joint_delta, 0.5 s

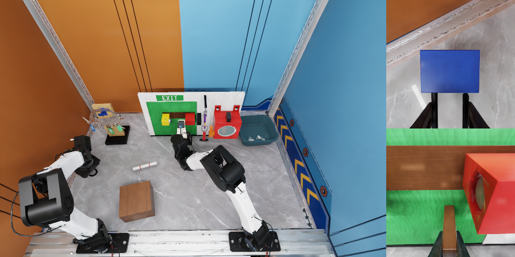R joints 41 130 77 43 42 8, 512 -10 119, 99 -3 -15, -3 -100 0, 14. L joints 17 92 54 -33 -18 -43, 306 456 65, 21 39 -90, 89 -46 0, 43. Camera -123 -69 888, 64 0 -77, -1 -100 -1

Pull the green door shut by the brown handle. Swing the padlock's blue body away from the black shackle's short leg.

R503490489492499509493 L499495504495489493494
